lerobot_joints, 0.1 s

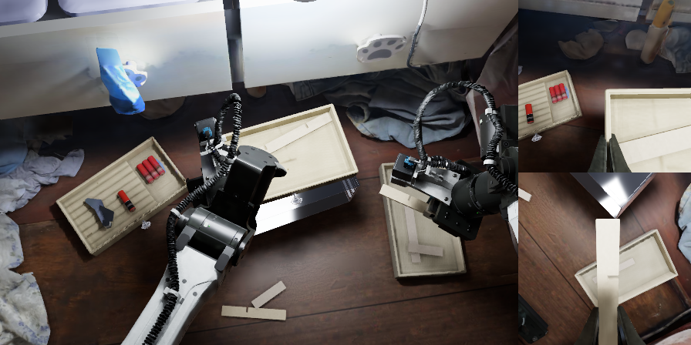R joints -12 93 90 -83 -14 -67, 303 -275 205, 13 21 -97, 83 -56 -1, 17. L joints -35 102 85 -35 -29 -34, 425 56 196, 71 10 -69, 15 -99 1, 3. Camera 143 26 967, 32 -5 -95, -14 -99 0
{"right_j1.pos": -12.1, "right_j2.pos": 93.1, "right_j3.pos": 90.4, "right_j4.pos": -82.6, "right_j5.pos": -13.6, "right_j6.pos": -67.3, "right_grip.pos": 19, "left_j1.pos": -34.9, "left_j2.pos": 102.1, "left_j3.pos": 84.7, "left_j4.pos": -35.5, "left_j5.pos": -29.3, "left_j6.pos": -33.7, "left_grip.pos": 3}

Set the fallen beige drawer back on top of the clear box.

{"right_j1.pos": -12.1, "right_j2.pos": 93.1, "right_j3.pos": 90.4, "right_j4.pos": -82.6, "right_j5.pos": -13.6, "right_j6.pos": -67.3, "right_grip.pos": 12, "left_j1.pos": -36.3, "left_j2.pos": 105.3, "left_j3.pos": 85.8, "left_j4.pos": -36.1, "left_j5.pos": -29.6, "left_j6.pos": -34.8, "left_grip.pos": 0}
